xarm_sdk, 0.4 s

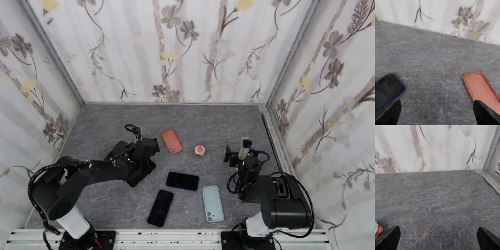R 362 -309 112, 97 0 -23, -1 -100 -5, 95. L 397 136 107, 88 15 -45, 22 -97 9, 95. Camera -118 -67 877, 63 -1 -78, 0 -100 1
right.set_servo_cartesian([362.3, -309.1, 112.2, -168.6, -76.6, -11.9])
right.set_gripper_position(850)
left.set_servo_cartesian([396.9, 136.3, 106.9, 168.4, -62.6, 22.9])
left.set_gripper_position(850)

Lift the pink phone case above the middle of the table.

right.set_servo_cartesian([362.3, -309.1, 112.3, -168.6, -76.6, -11.9])
left.set_servo_cartesian([401.9, 33.8, 78.8, 180.3, -50.4, 22.7])
